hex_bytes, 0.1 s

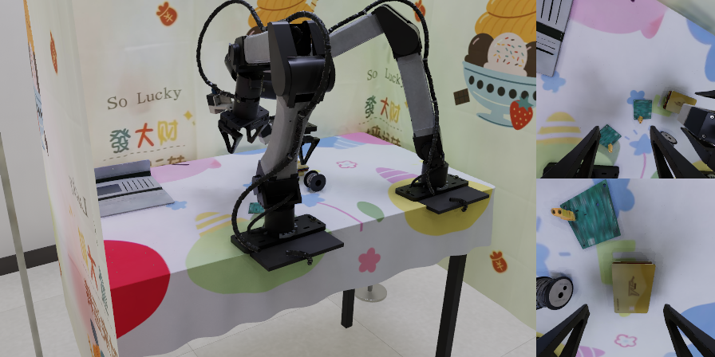R 70 467 1334, -6 100 -4, -47 1 88, 93. L -63 396 1213, -14 94 32, 66 -15 73, 64. Camera 523, 0 37 93, 100 0 0

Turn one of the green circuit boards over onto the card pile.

7F68047BC7B68D47BA0007D082181B8028008354FF
